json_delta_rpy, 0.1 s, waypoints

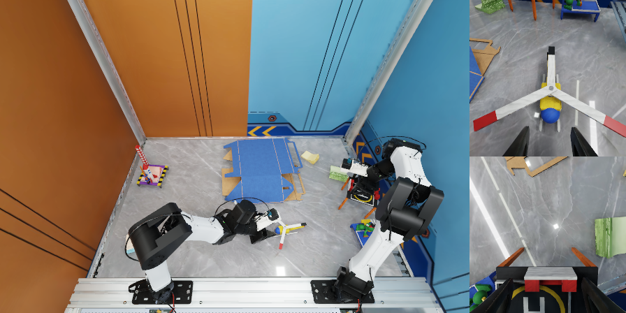R 353 -427 122, 13 31 -94, 91 -41 -1, 74. L 201 -83 56, 14 -83 -54, -98 -18 1, 43. Camera -135 49 875, 65 1 -76, 0 -100 -1

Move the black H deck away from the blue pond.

{"right": {"position": {"x": 3.8, "y": 1.5, "z": 0.3}, "rotation": {"roll": -0.8, "pitch": -0.6, "yaw": -0.1}, "grip": 0.78}, "left": {"position": {"x": -1.3, "y": 3.8, "z": 14.6}, "rotation": {"roll": -0.7, "pitch": -0.8, "yaw": -0.2}, "grip": 0.47}}
